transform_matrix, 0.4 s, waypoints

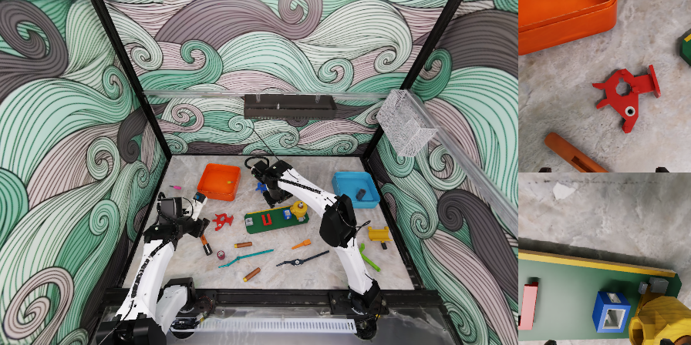R 362 -34 116, 23 -19 -96, 43 -86 27, 61. L 256 279 142, 61 -24 -76, -42 -91 -5, 62. Camera -135 54 887, 65 0 -76, 1 -100 1
right matrix: 0.874 0.430 0.226 0.362 0.472 -0.862 -0.187 -0.034 0.115 0.270 -0.956 0.116; gripper: 0.061
left matrix: 0.676 -0.421 0.605 0.256 -0.350 -0.906 -0.239 0.279 0.649 -0.050 -0.759 0.142; gripper: 0.062

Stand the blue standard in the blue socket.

right matrix: 0.929 0.083 0.361 0.369 0.221 -0.907 -0.358 -0.014 0.298 0.412 -0.861 0.110
left matrix: 0.681 -0.468 0.564 0.228 -0.375 -0.884 -0.280 0.286 0.629 -0.021 -0.777 0.138; gripper: 0.061
